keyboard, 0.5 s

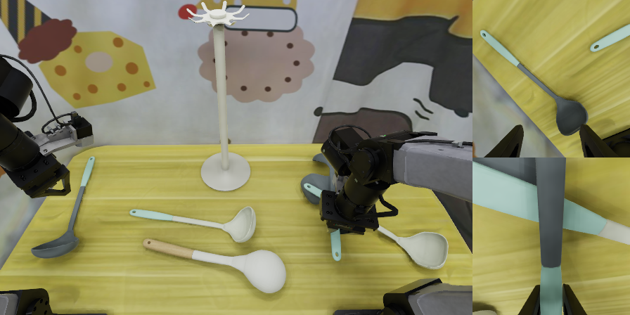R 219 504 242, -1 100 1, 98 1 -21, 22. L -359 391 288, -3 98 18, 77 14 -63, 60. Camera 552, 0 75 67, 100 0 0

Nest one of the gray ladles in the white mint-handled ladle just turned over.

R> a1 r28 s1 x22 L> d1 s2 k1
